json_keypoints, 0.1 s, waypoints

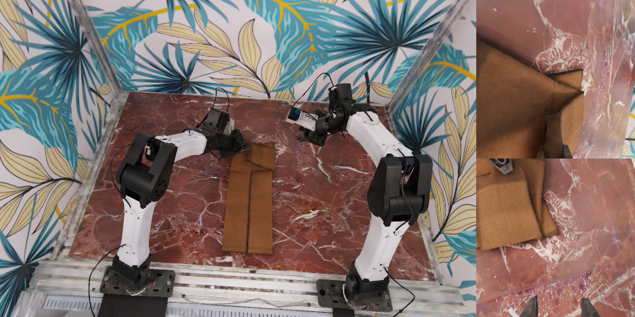R 470 -164 138, 34 49 -81, 94 -24 24, 34. L 455 20 58, 33 -67 -66, 11 -67 74, 11. Camera -126 31 884, 54 1 -84, 5 -100 2
{"right": {"points": [429.4, -222.3, 234.6, 444.3, -157.4, 131.3, 494.9, -170.6, 144.3]}, "left": {"points": [415.7, 100.3, 137.2, 457.0, 9.0, 69.4, 453.7, 30.0, 46.4]}}

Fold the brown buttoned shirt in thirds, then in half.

{"right": {"points": [427.9, -220.6, 236.9, 442.6, -155.5, 133.5, 493.5, -168.6, 146.7]}, "left": {"points": [417.5, 106.3, 155.6, 461.2, 16.7, 88.0, 460.7, 30.0, 73.1]}}
